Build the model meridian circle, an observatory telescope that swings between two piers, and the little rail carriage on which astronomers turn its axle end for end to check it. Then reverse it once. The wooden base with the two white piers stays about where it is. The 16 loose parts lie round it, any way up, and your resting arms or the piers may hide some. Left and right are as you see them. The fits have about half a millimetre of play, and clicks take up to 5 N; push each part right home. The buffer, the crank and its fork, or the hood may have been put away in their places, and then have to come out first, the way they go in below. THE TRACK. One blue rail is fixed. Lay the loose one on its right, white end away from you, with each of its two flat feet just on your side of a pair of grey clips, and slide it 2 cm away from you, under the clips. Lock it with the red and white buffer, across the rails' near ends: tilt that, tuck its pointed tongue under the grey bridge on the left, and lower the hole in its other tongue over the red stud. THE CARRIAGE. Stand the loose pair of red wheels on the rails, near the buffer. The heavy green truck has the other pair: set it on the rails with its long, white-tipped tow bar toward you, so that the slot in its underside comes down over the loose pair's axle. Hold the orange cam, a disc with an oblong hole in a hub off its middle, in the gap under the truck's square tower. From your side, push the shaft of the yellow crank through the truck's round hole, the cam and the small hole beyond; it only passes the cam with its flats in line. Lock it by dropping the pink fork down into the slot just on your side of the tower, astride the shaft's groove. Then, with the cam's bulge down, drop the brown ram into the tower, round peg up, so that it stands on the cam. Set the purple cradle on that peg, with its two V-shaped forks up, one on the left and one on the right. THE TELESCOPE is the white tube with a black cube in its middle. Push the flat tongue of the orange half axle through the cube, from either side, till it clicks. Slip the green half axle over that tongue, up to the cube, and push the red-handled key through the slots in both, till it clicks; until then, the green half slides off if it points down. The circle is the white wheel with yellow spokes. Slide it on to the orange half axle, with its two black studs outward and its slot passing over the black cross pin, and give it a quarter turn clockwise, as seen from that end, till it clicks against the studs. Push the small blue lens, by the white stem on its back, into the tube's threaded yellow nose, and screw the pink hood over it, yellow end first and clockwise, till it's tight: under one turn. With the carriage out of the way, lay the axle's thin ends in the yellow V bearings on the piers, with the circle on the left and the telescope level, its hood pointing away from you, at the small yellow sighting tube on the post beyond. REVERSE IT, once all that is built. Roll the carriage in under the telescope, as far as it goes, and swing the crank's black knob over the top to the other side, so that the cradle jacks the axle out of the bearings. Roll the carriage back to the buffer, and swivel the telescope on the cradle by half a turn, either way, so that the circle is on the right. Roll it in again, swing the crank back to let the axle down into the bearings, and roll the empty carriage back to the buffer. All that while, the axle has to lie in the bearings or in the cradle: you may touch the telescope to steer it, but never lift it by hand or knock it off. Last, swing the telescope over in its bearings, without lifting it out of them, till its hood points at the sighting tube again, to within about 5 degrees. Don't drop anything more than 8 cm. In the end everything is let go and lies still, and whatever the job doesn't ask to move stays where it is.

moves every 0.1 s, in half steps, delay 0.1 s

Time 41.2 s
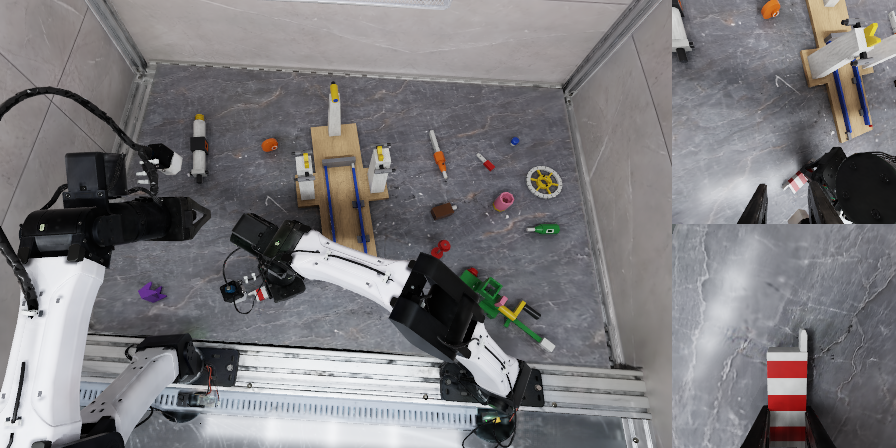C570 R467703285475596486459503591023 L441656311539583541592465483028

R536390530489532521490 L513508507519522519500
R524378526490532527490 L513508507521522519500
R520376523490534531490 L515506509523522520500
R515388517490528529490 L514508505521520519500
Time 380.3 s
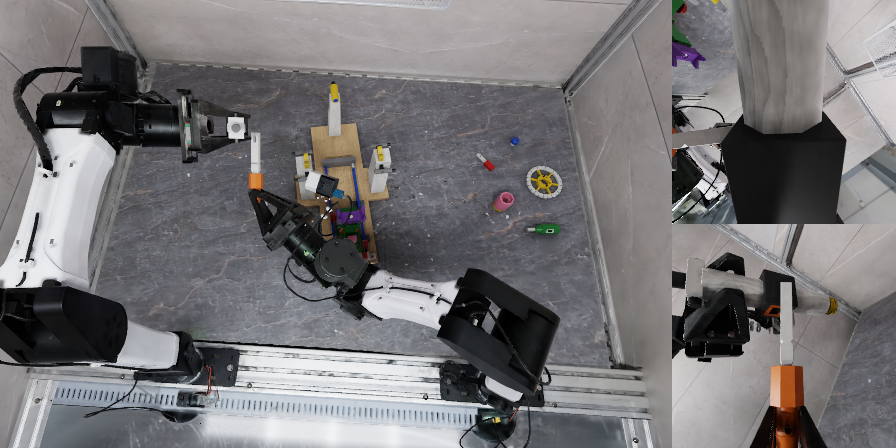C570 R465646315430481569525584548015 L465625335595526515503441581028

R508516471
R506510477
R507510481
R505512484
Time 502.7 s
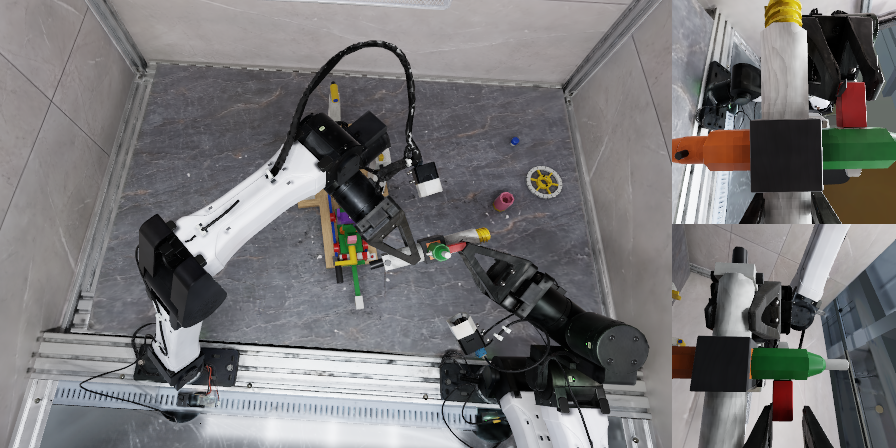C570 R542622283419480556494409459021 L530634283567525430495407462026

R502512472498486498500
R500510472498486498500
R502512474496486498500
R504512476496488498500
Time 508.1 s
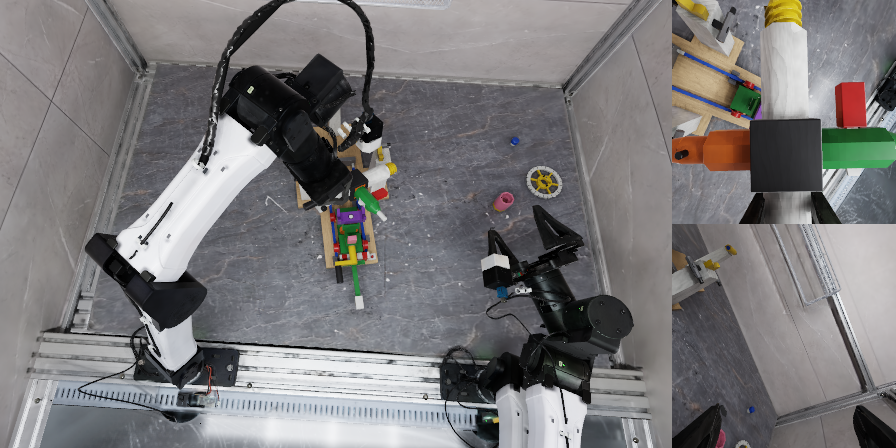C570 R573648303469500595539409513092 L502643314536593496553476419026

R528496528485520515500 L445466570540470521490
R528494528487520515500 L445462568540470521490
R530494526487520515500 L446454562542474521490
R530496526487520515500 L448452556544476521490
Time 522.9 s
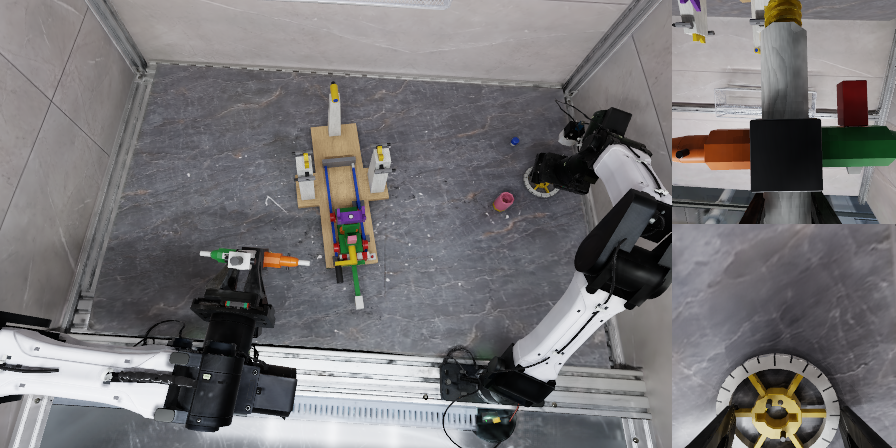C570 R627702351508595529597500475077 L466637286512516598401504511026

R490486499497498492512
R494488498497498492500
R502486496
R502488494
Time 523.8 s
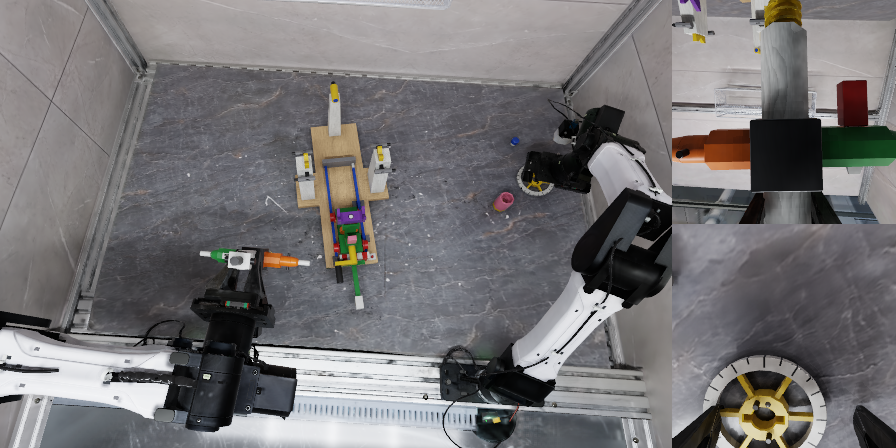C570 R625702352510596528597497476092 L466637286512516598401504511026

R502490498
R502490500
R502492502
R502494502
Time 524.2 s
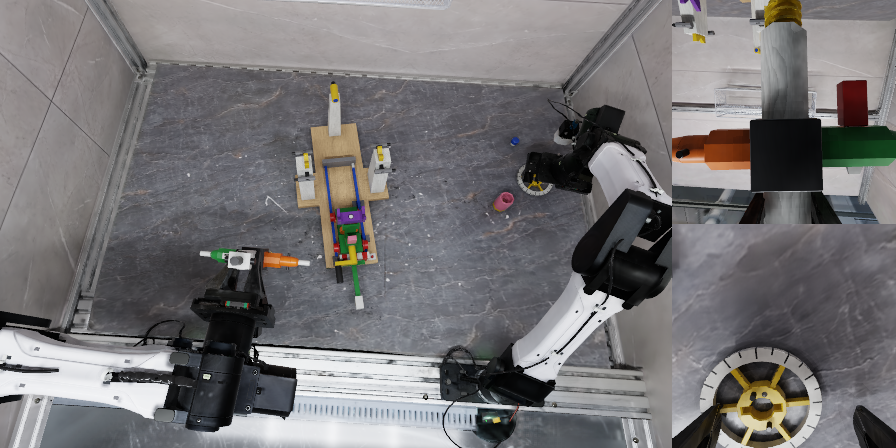C570 R625701351510596527597496476092 L466637286512516598401504511026

R502496502
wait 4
R500494502
R500488502
R492490505502498504500
R487492509502494506500
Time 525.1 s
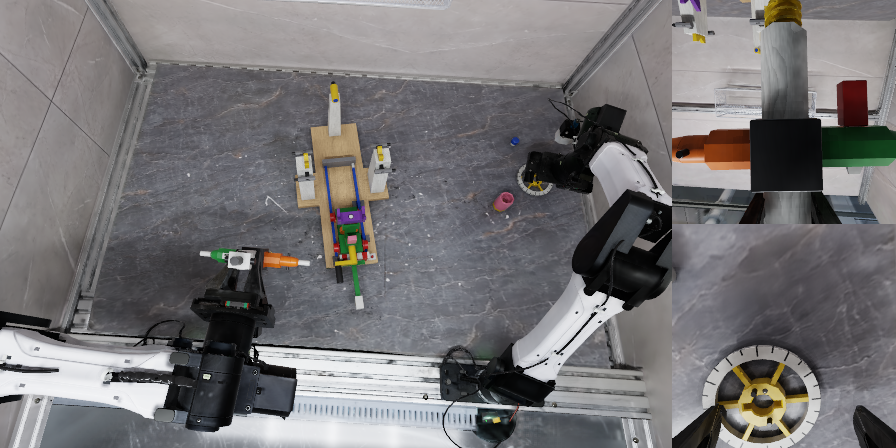C570 R625701351511596527597496476092 L466637286512516598401504511026

R487494511504494506500
R481496513505492508500
R479496516505490508500
R475498516507490508500
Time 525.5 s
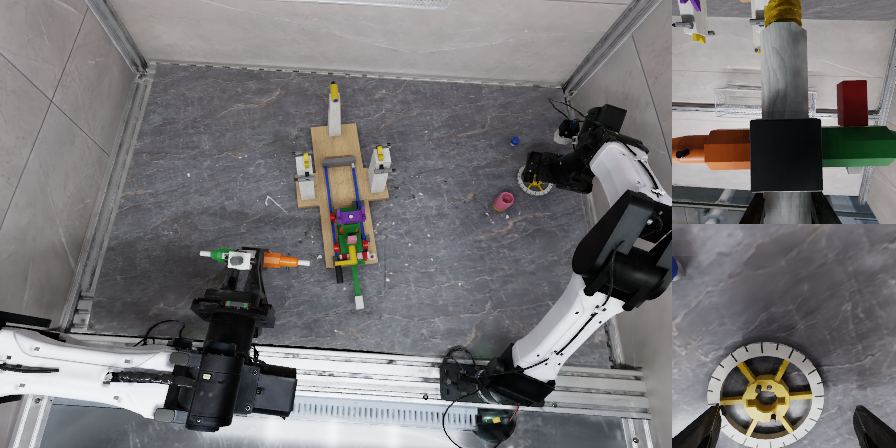C570 R624700351509596527598497478092 L466637286512516598401504511026

R479502516505492508500
R483506513504494506500
R487506511504496506500
R489506511504496504500
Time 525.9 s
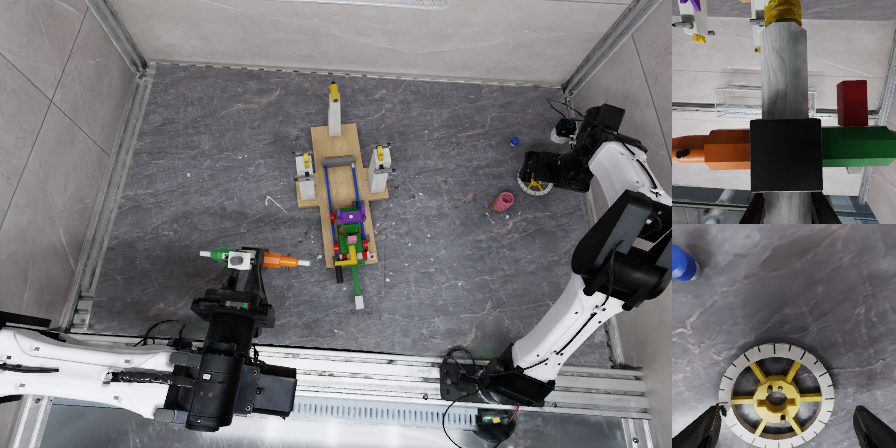C570 R623700351507596528598499480092 L466637286512516598401504511026

R489506511504496504500
R491506511
R491506509
R491506511
R491506509
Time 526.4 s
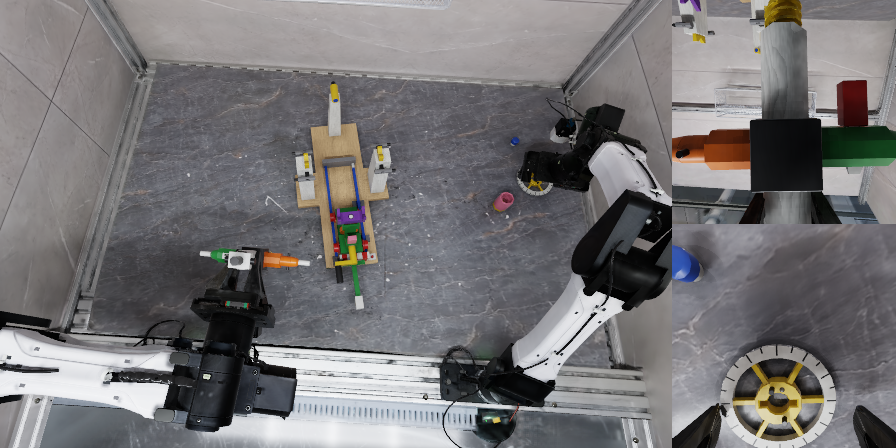C570 R622701352506596529598500481092 L466637286512516598401504511026

R494504506
R496504502
R500506500
R500506498
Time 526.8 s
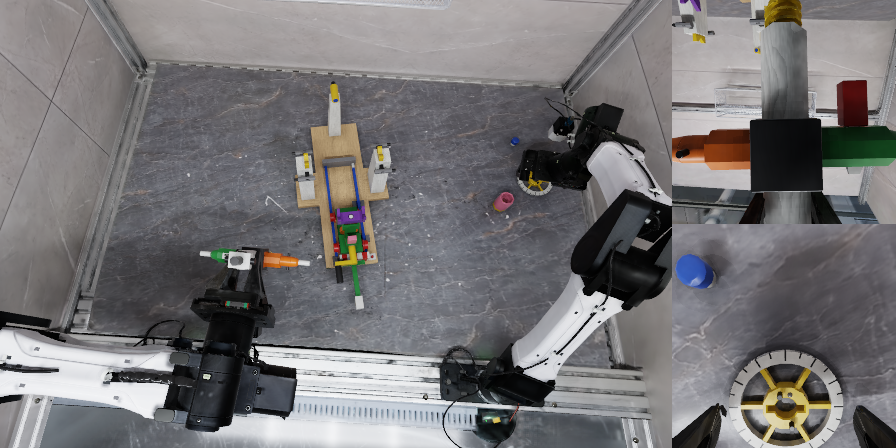C570 R621700353505595531598501482092 L466637286512516598401504511026

R500506498
R500506498
R502504498
R502504498
R502504498
R500504498
R500504498
R502504498
R500508498
R500512498
R500516498
R500518498
R500518498
R500520500
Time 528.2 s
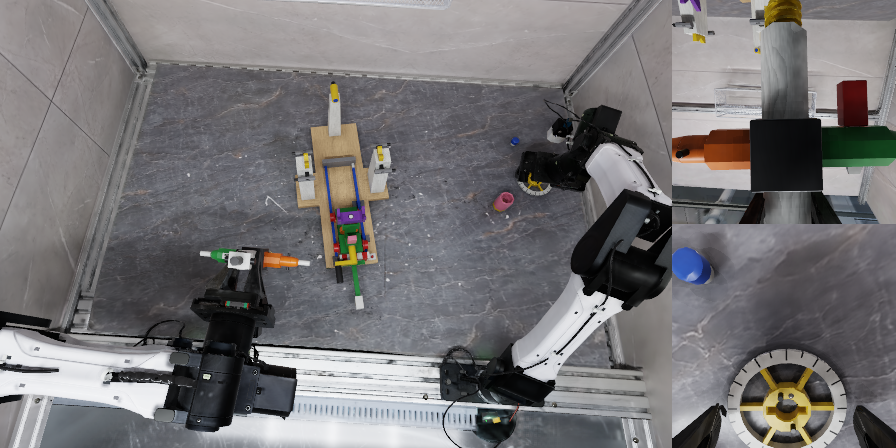C570 R621702353504595531598501482092 L466637286512516598401504511026

R502516500
R502514502
R502512500
R500512500
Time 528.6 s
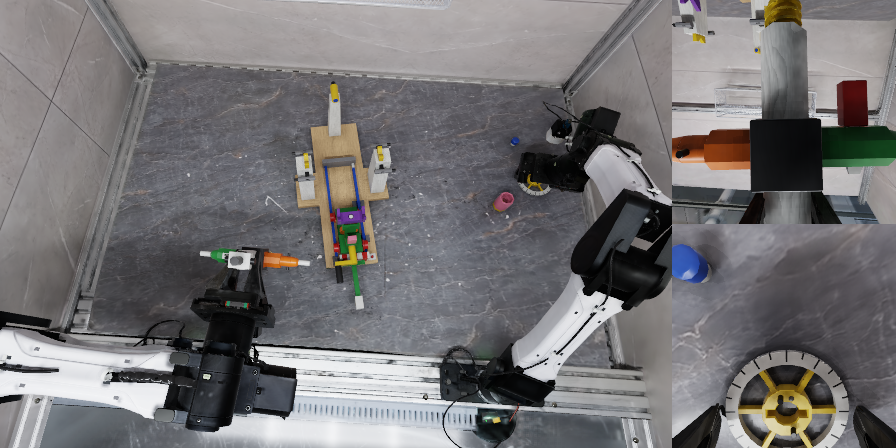C570 R621702353505595531598501482092 L466637286512516598401504511026

R500514498
R500514498
R500512498
R500510498
R500504500
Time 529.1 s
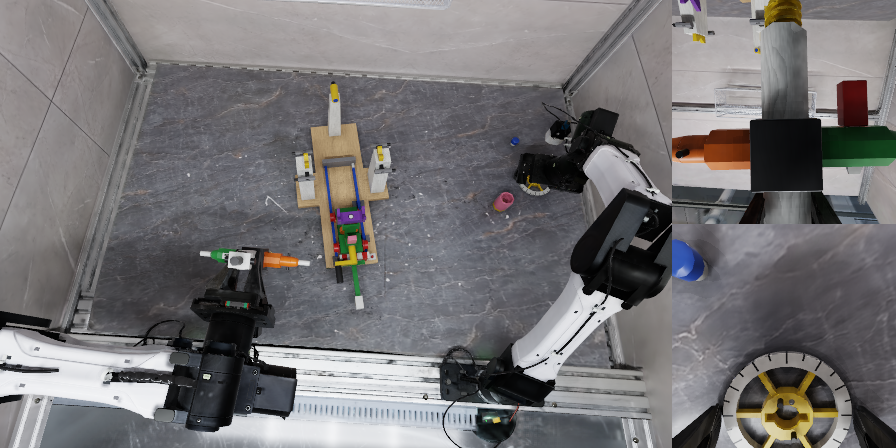C570 R621704353504595531598501482092 L466637286512516598401504511026

hold
hold
R500502500498500500479
R502502500498502500479
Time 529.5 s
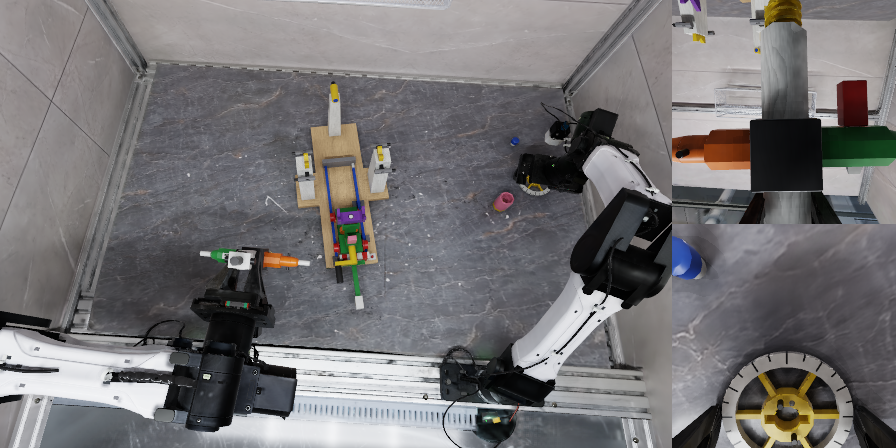C570 R621704352504595530598501482089 L466637286512516598401504511026

R500500500498500500487
R500500500498500500487
R500500500498500500487
hold
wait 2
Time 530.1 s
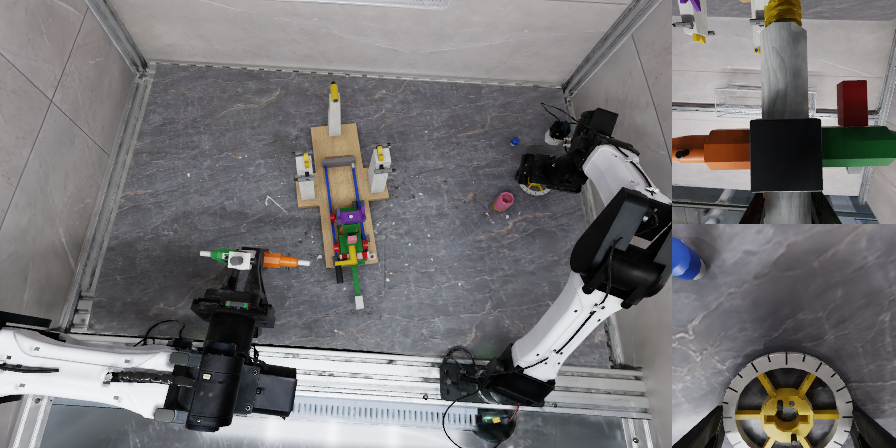C570 R621704353504595530598501482085 L466637286512516598401504511026

hold
hold
R500484500
R500468502502500502490
R500454500
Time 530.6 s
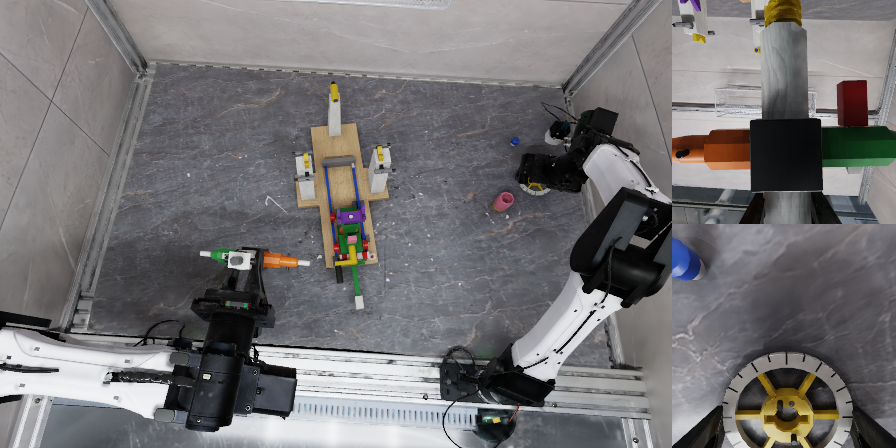C570 R621704352504596529598501482085 L466637286512516598401504511026

R500440504
R500446504
R502454506506500500490
R500462504506500500490
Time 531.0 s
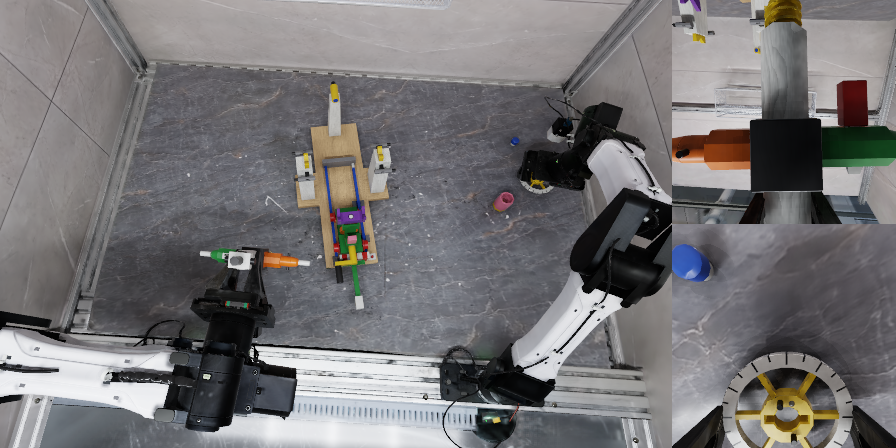C570 R621701352503596527598502482085 L466637286512516598401504511026

R502462506508500497490
R503464508510500497490
R503464508510500497490
R503464508510500497490
R503466508508500497490
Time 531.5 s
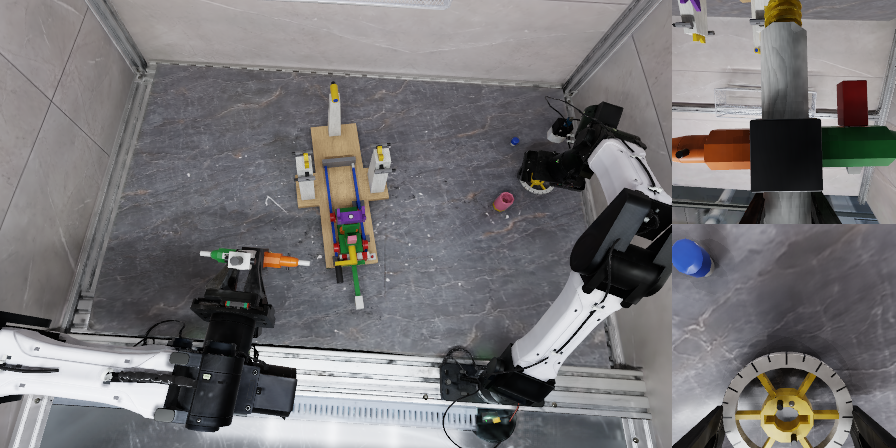C570 R621700352503596527598502482085 L466637286512516598401504511026

R503472508508500497490
R500486504
R500496502
hold
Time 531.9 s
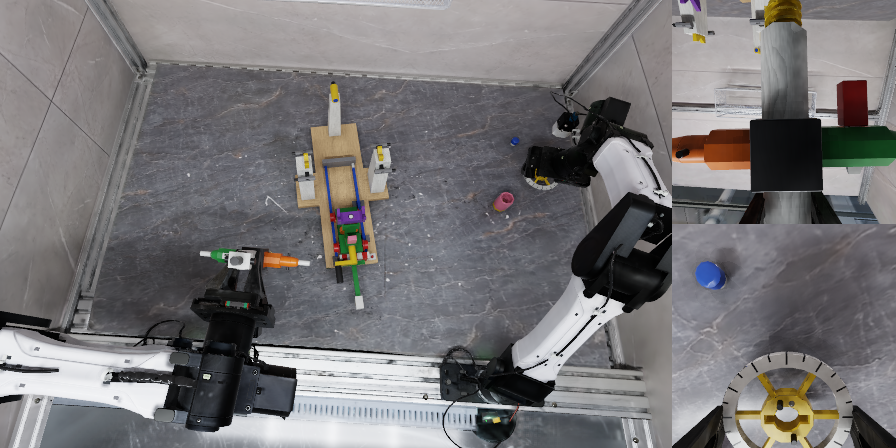C570 R621696353504595530598501482085 L466637286512516598401504511026

R500504502
R500504502
R500504502
R500504500
R500506498
R500506498
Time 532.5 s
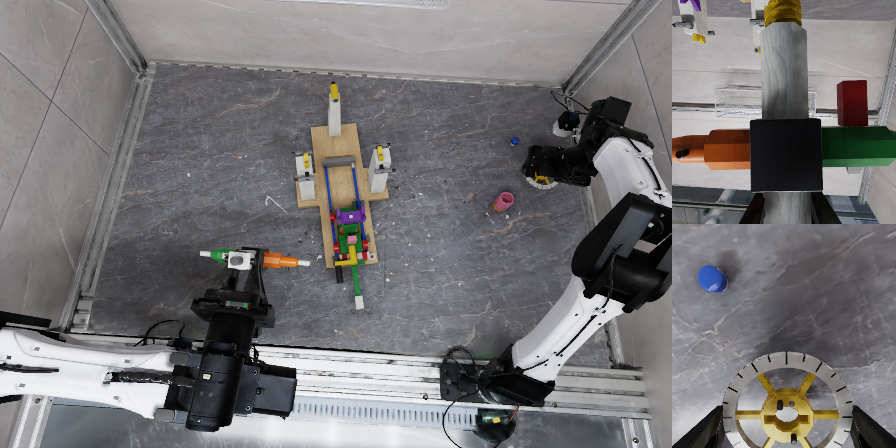C570 R621696353504595531598501482085 L466637286512516598401504511026

R500506498
R500506496
R500506496
R484496507506498502490
R469486520514494501490
R448476528520490503490
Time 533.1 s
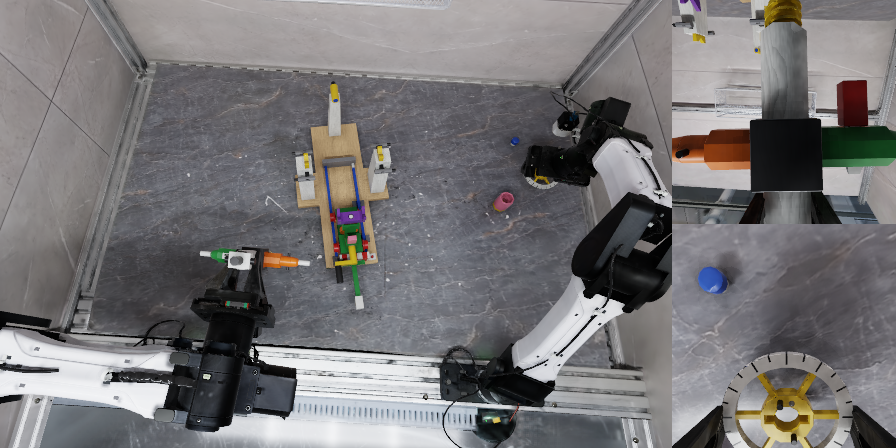C570 R621696353504595532598502483085 L466637286512516598401504511026

R433460539526486502490
R423450544532484502490
R421448542534482504490
R420450536534482504490
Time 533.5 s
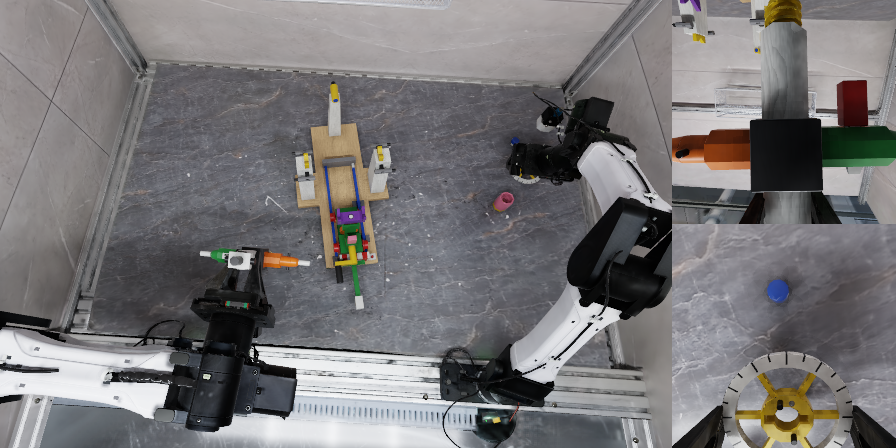C570 R610693356500591541600504491085 L466637286512516598401504511026

R420452536534482506490
R418450532534482506490
R416448532534482506490
R416446526535482508490
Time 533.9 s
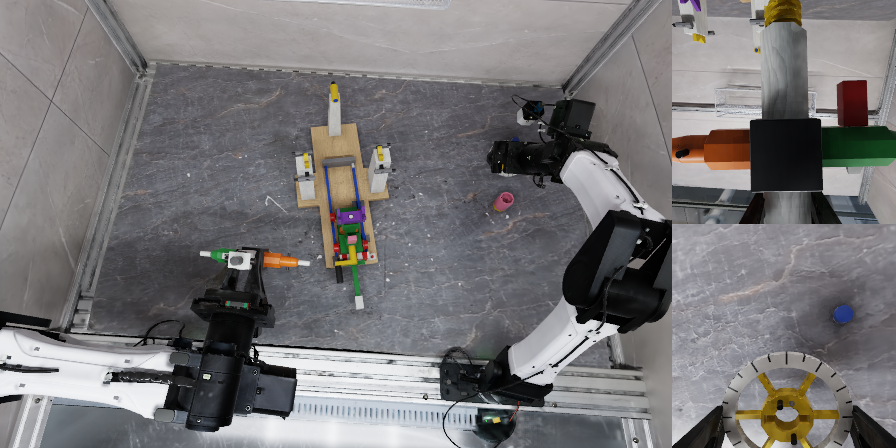C570 R597689359493585552600507503085 L466637286512516598401504511026

R415444524537480507490
R417444518537480507490
R417444516537480509490
R417442512535480510490
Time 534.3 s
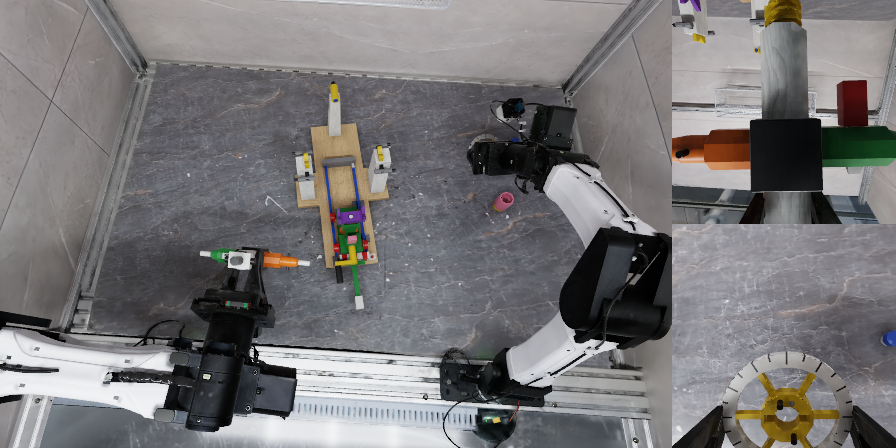C570 R583683359484577561598509515085 L466637286512516598401504511026

R416442510535480510490
R416440504535478510490
R416442500535478512490
R418442496535478512490
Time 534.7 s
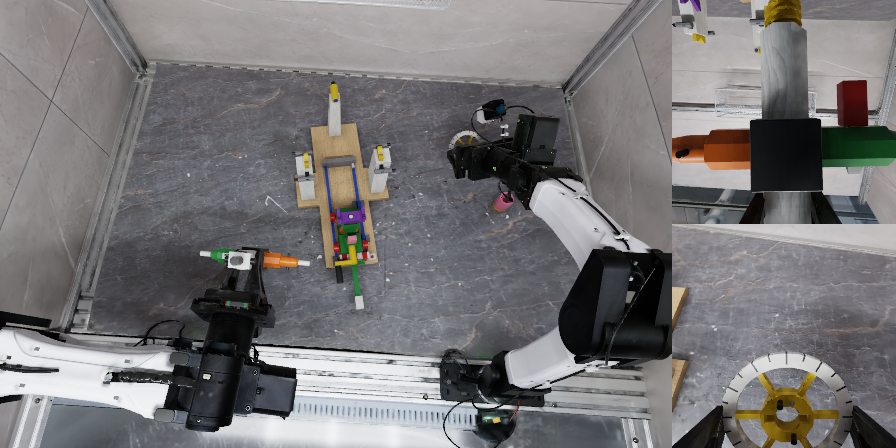C570 R570678357473568568596510527085 L466637286512516598401504511026

R417440494535478514490
R419440492535478514490
R419438490535478514490
R421440486535476514490
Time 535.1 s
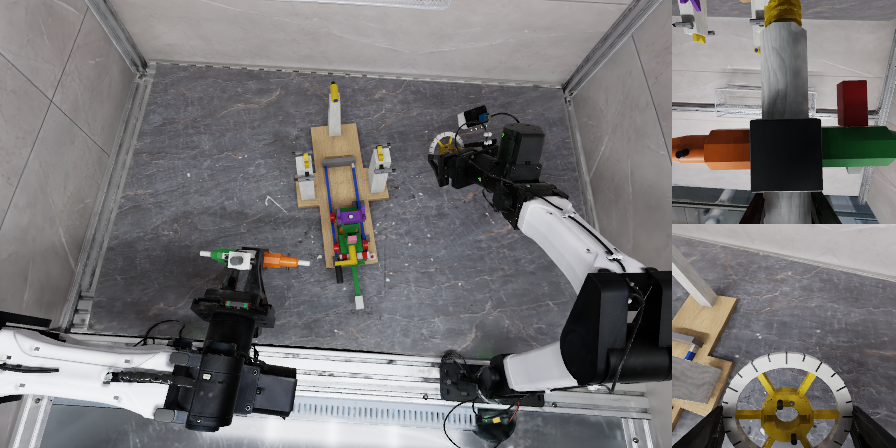C570 R557674353462558572591511540085 L466637286512516598401504511026

R423440483535476514490
R425440481535476514490
R424440479535476514490
R424440477533476516490
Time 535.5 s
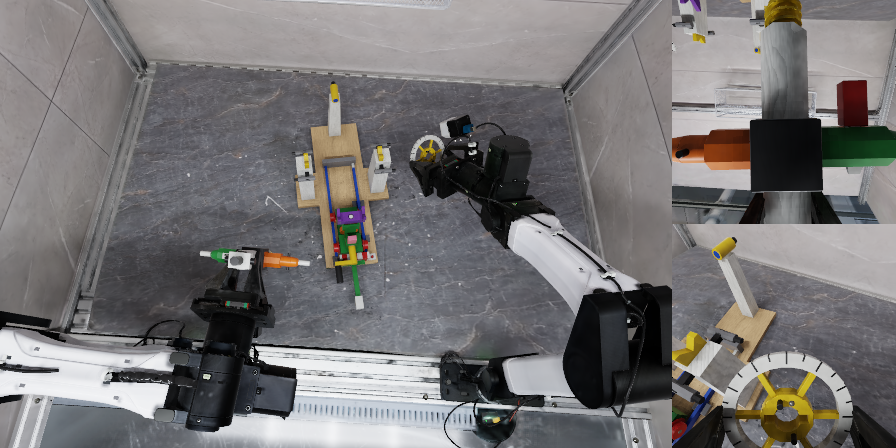C570 R546669348450548572585510552085 L466637286512516598401504511026

R426440475533476516490
R430440473533476516490
R432440469533476516490
R432440467533474516490
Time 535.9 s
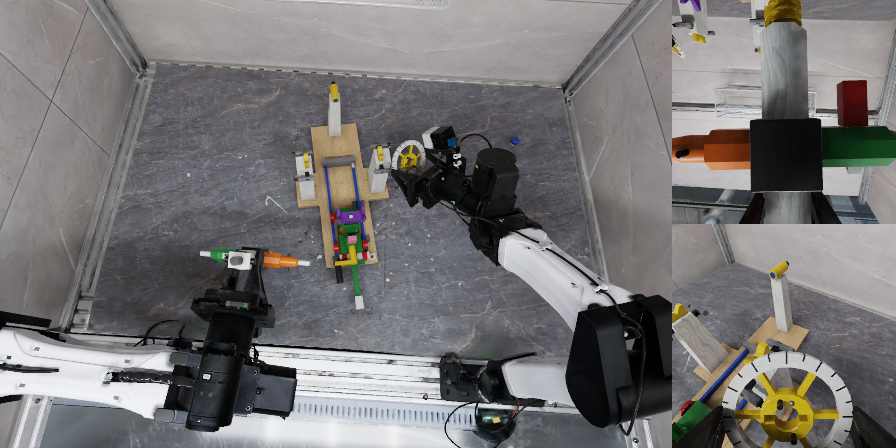C570 R534665342438537570577508564085 L466637286512516598401504511026

R433440465533474518490
R435440462531474518490
R437442460531474518490
R439440456531474518490
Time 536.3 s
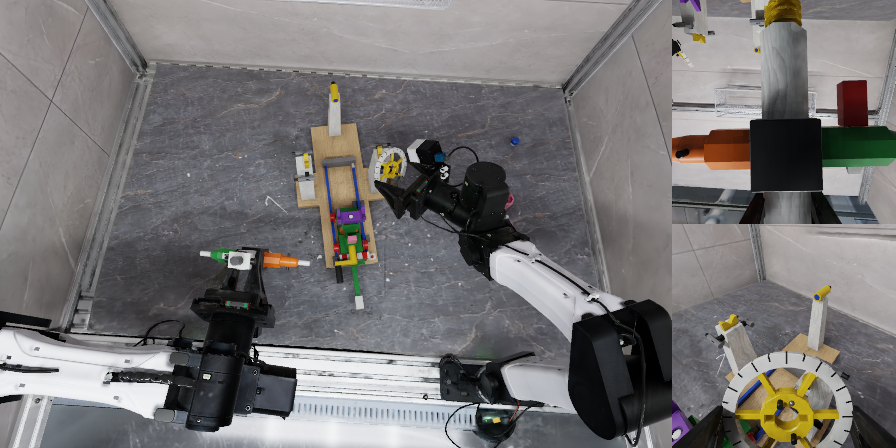C570 R525661335427526564567505574085 L466637286512516598401504511026

R441442454531474518490
R444442450531476518490
R446442448531476518490
R450442443531476518490
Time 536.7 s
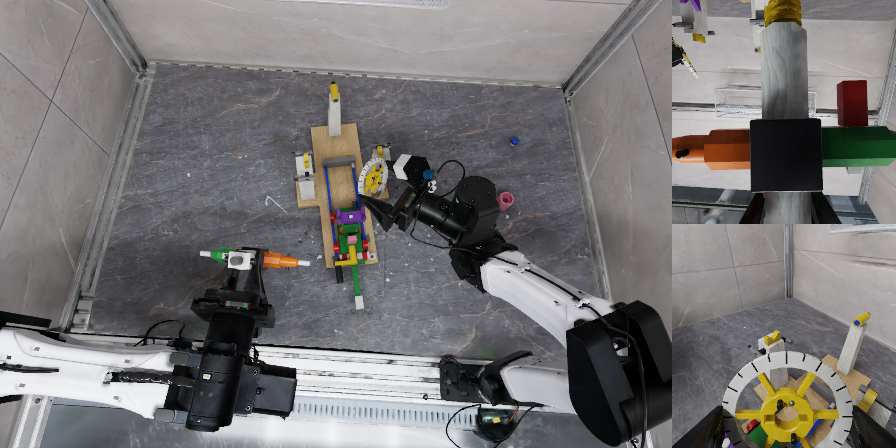C570 R515657327418515555556501583085 L466637286512516598401504511026

R454442441529474518490
R458444439529474518490
R459446437529474520490
R461450433527474520490
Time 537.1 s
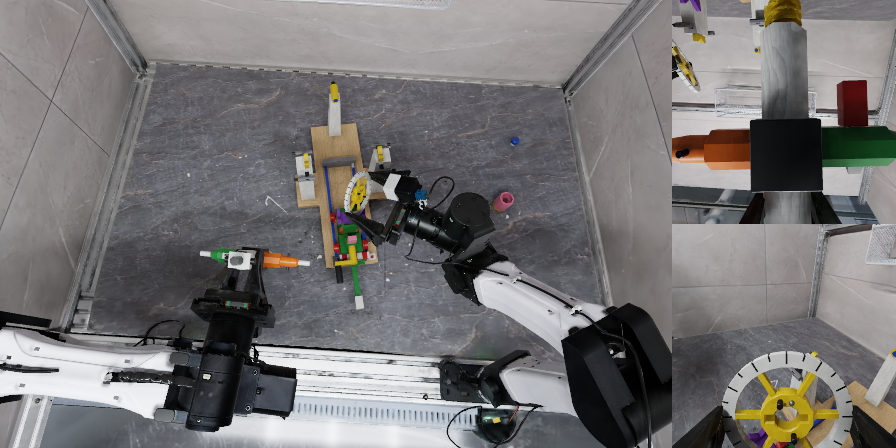C570 R508652317410504544544495590085 L466637286512516598401504511026

R465452428527474520490
R469452428527476518490
R473452426527476518490
R477452425525476520490
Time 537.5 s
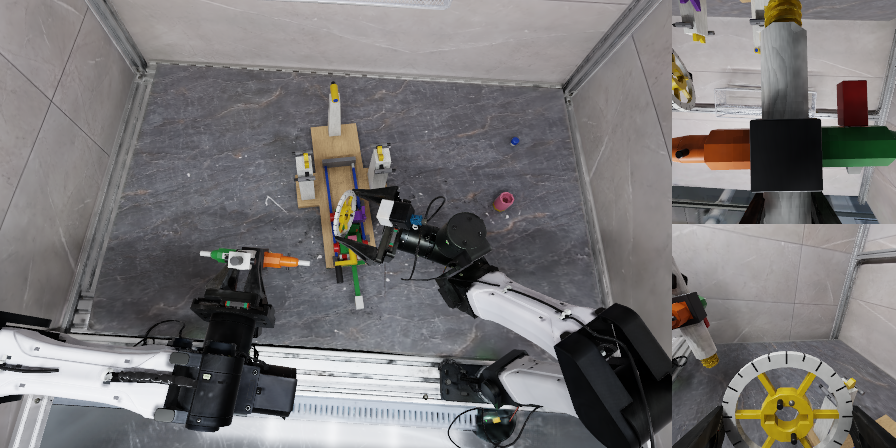C570 R502649306405494530531488594085 L466637286512516598401504511026

R481454423525476520490
R485458423523476520490
R487460425523478518490
R494464446519484515490
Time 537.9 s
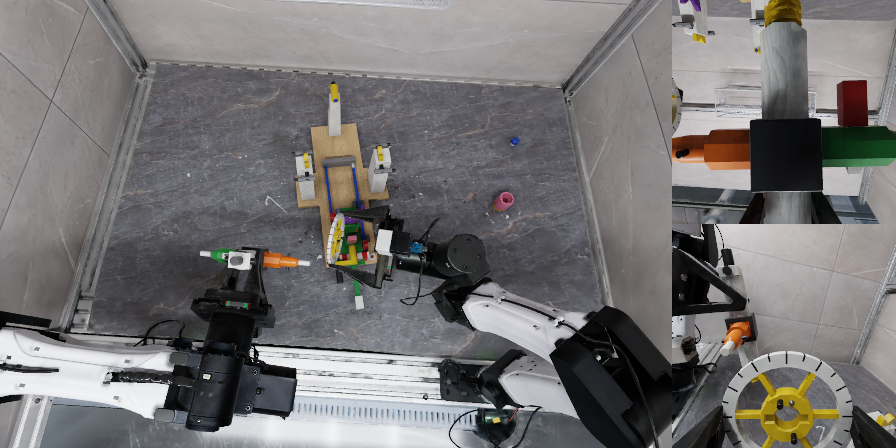C570 R498645293402486515518480596085 L466637286512516598401504511026

R495468454517488515490
R495472460515490513490
R494482466511490511490
R488484475509494509490
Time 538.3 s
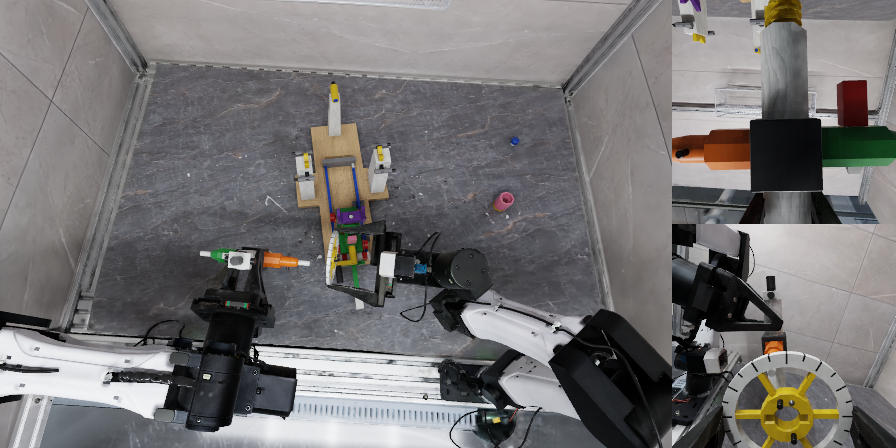C570 R497642285402480505510473596085 L466637286512516598401504511026

R485486483507496510490
R483492489503498508490
R482498501
R481500511
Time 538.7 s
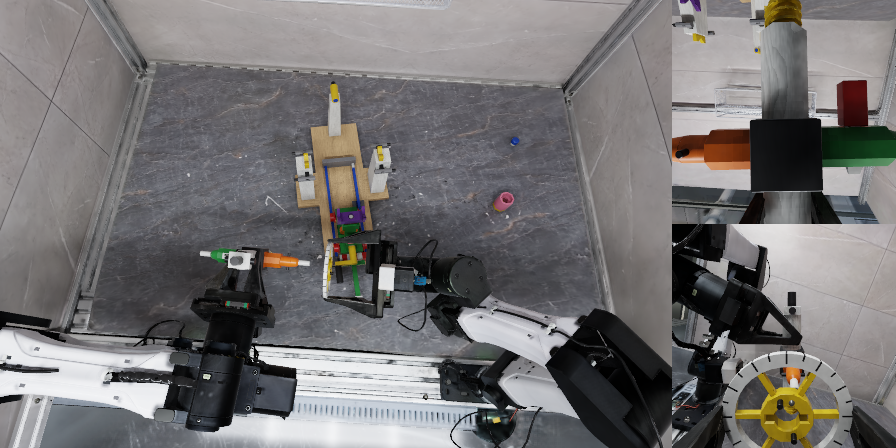C570 R495640280403477499506470595085 L466637286512516598401504511026

R479498516498506504490
R477494520500508504490
R475488522502508506490
R480488523502510506490
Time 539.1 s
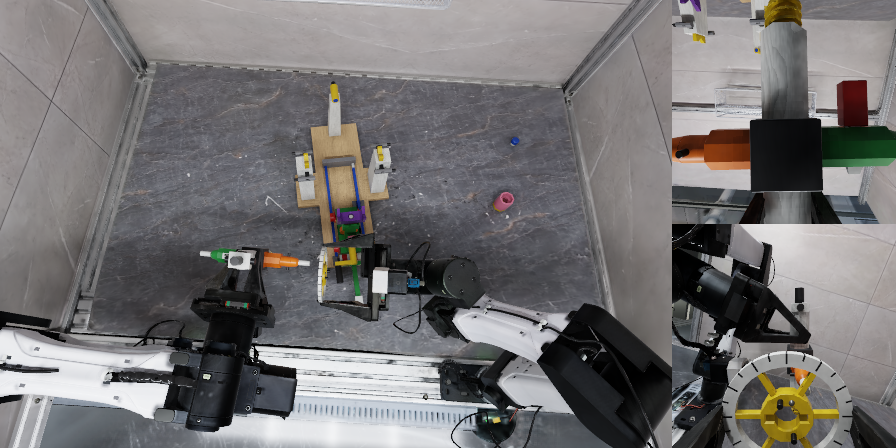C570 R493642279403478497504470595085 L466637286512516598401504511026

R486492525500510504490
R490490523500510504490
R492492523500510504490
R492492523500510504490
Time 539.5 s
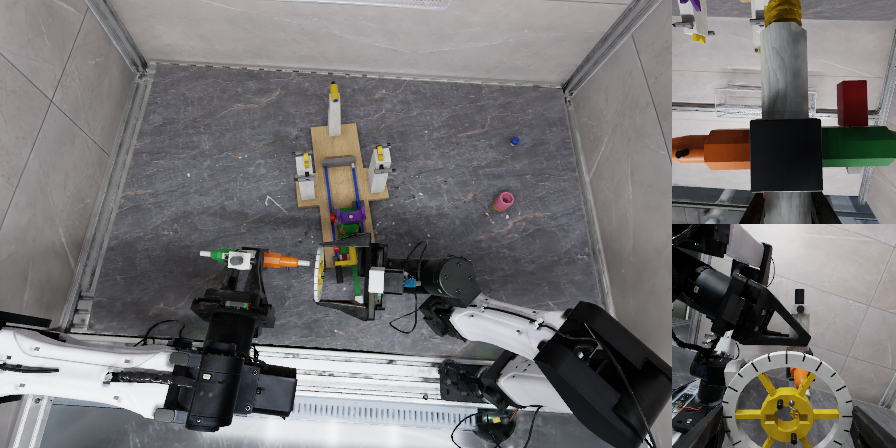C570 R492642279403477497504470595085 L466637286512516598401504511026

R492492523498508504490
R491494519498508504490
R495496512
R498496504
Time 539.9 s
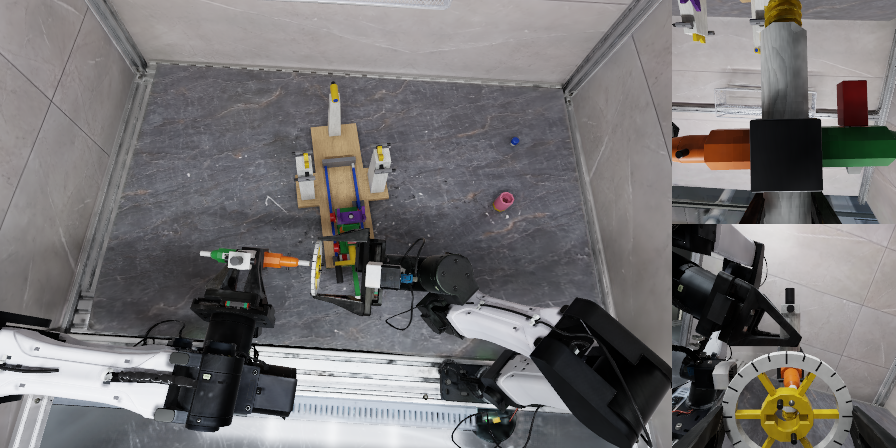C570 R491641282403476501508470595085 L466637286512516598401504511026

R500494502
R500494498
R500496498
hold
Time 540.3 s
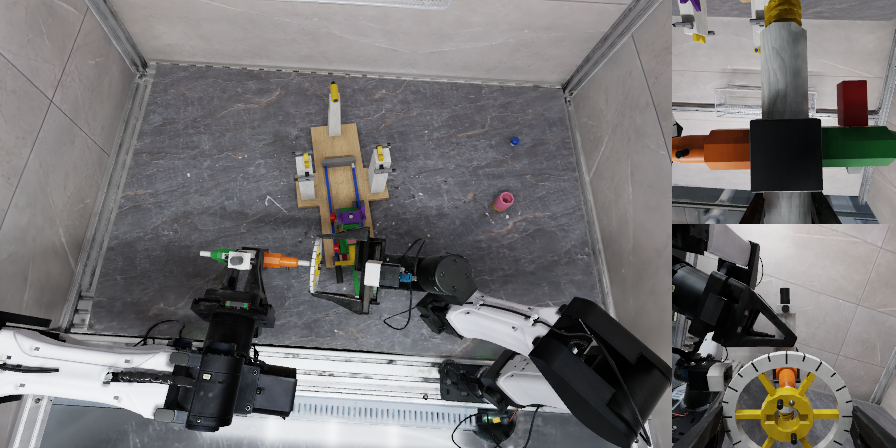C570 R491641282403476502509470595085 L466637286512516598401504511026

hold
hold
hold
R490500501500496498490
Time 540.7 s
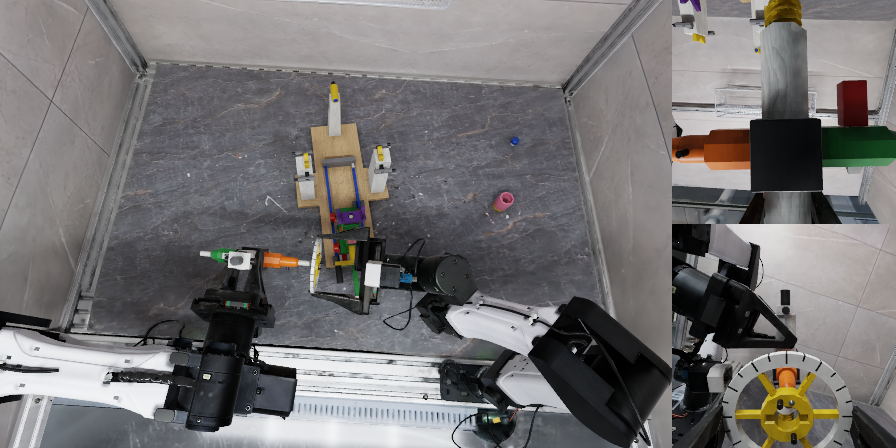C570 R491640282403475502510470595085 L466637286512516598401504511026

R478498504502494496490
R480500503502494496490
R478508502500494494490
R476514498498496494490
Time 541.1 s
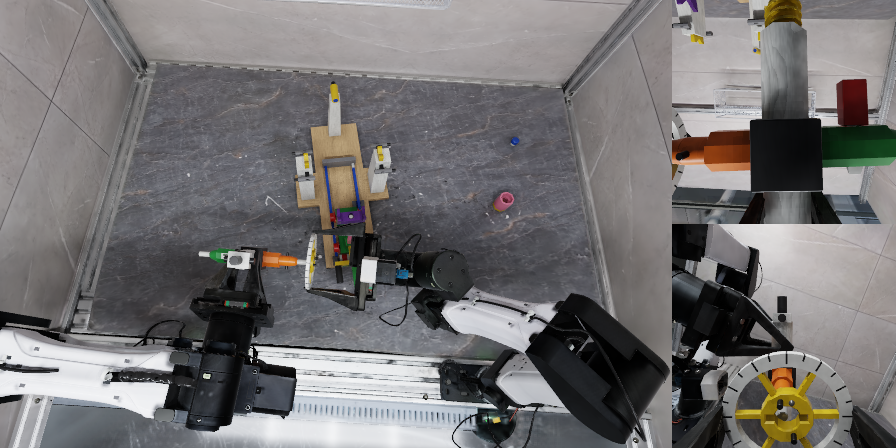C570 R489638283403474501509469595085 L465637286511516598401503511026

R472514498498496494490 L504500498
R476512498498498494490 L506500498500502494490
R476510500 L510502497499502490490
R474508498 L512502497499502488490
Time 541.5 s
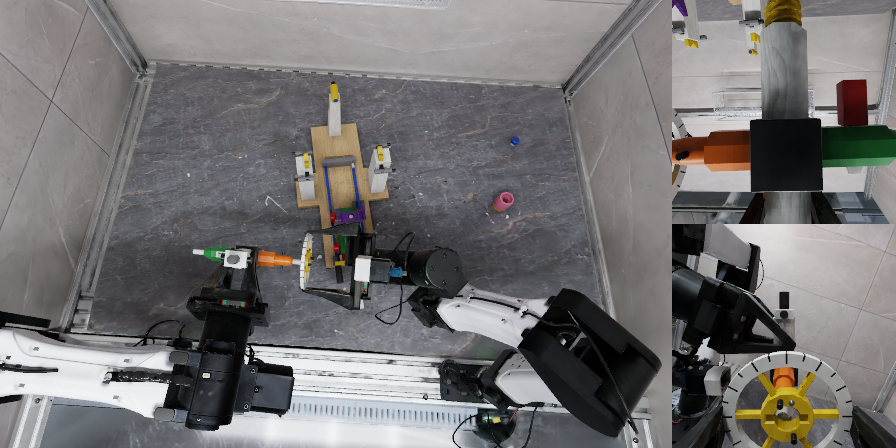C570 R487639284403475500508469595085 L464636287510516598401498511026

R470510500 L514504497499502488490
R468510500 L518506497499502488490
R472510498498498494490 L520506495499502486490
R476510498498498494490 L524506494499502484490
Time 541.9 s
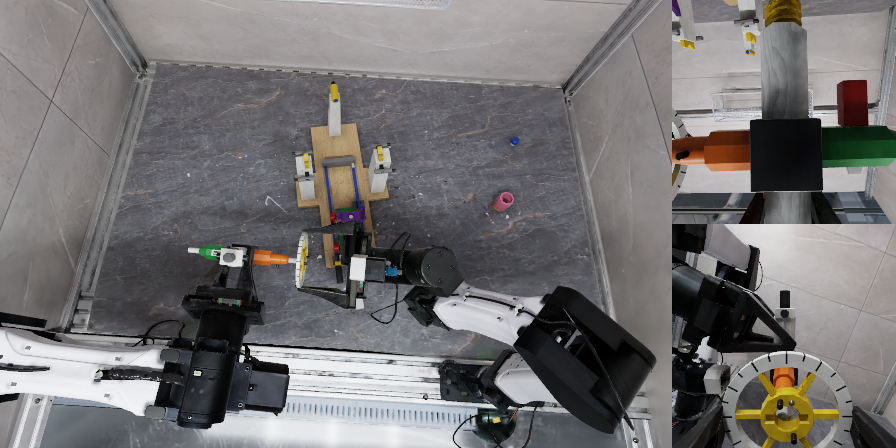C570 R485639284403474500508468594085 L462636287510516598401496510026

R480512495498498494490 L524506492501502484490
R480512495498498494490 L524506492501502484490
R480512495498498494490 L524506492501502484490
R480512495496498494490 L526504494501502486490
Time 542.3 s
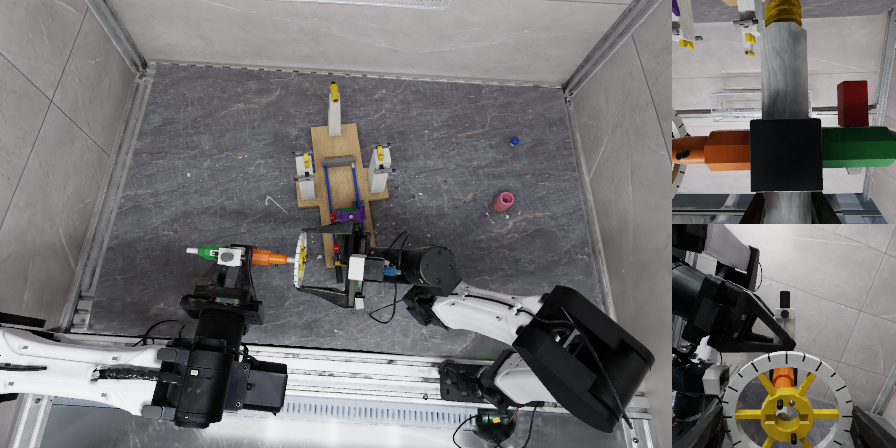C570 R485639284403474500508468594085 L462636287509517598401498510026

R480512495496498494490 L526504494501504486490
R480512495496498494490 L526504492503504488490
R480510495498498494490 L526504492503504486490
R482510495498498494490 L526504492503502484490
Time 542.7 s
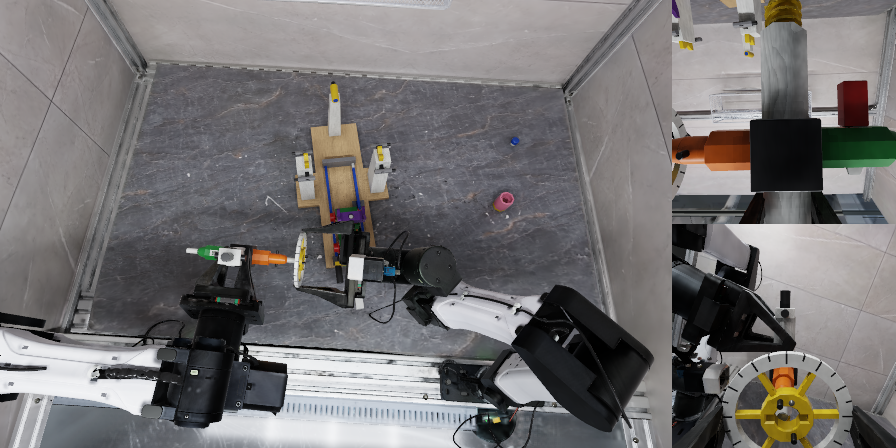C570 R485639284403474500508468594085 L462636287509517598401497510026

R482510495498498494490 L526504492503502484490
R482510495498498494490 L526502492503504486490
R479510493498496494490 L526500492503504488490
R479510493498496494490 L526500492503504488490
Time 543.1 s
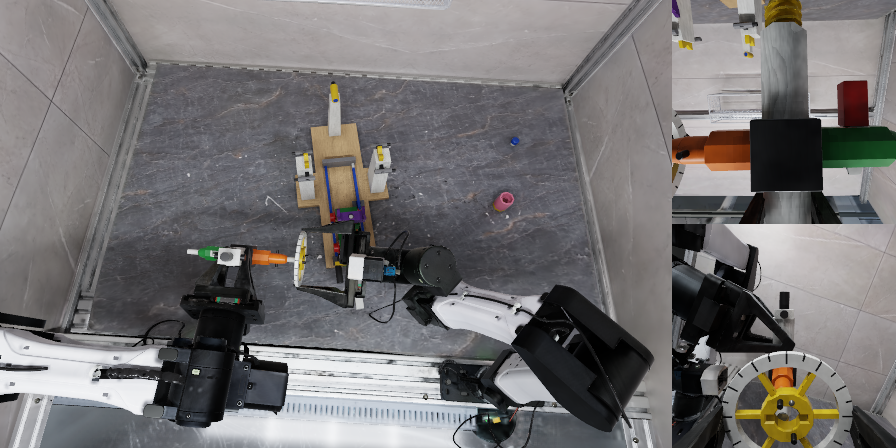C570 R485639284403474500509468594085 L462636287509518598400499509026

R479510493498496494490 L526500492503506488490
R491506493498496494490 L526500492503506488490
R501502492 L526500492503504488490
R509498491 L526500492503504488490
R515496491 L526500492503504486490
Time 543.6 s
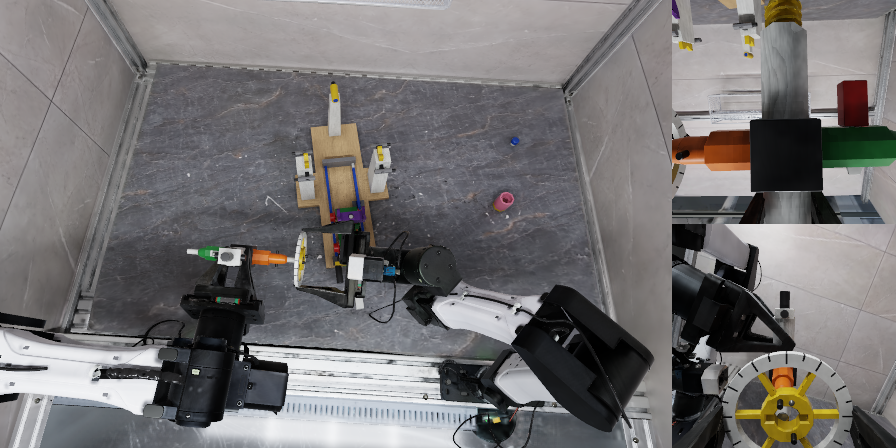C570 R485639284403475500508468594085 L462636287509518598400498509026

R517496489500496498490 L526500492503506488490
R515498489 L522498494503506490490
R518500493 L518498495503504492490
R520502493 L516498497504502494490
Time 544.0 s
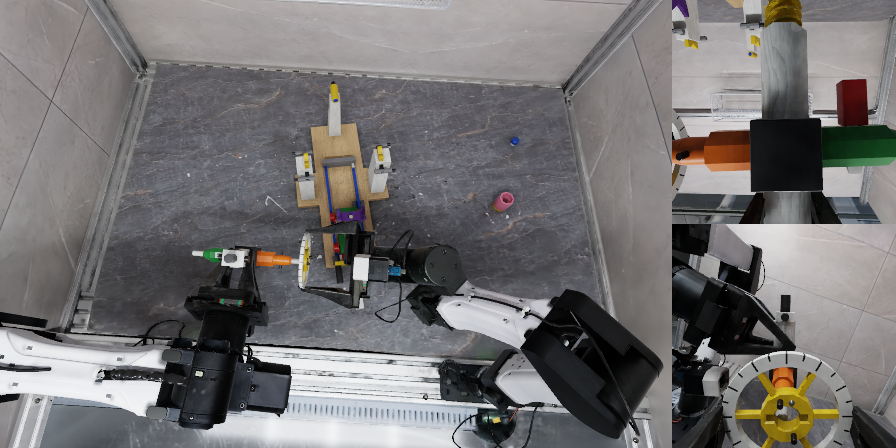C570 R487639284403475498507468594085 L463637287510518598400501510026

R522504492 L514498497504502494490
R520504493 L510496499504502494490
R514502493 L504494500504502496490
R510500495 L502494500
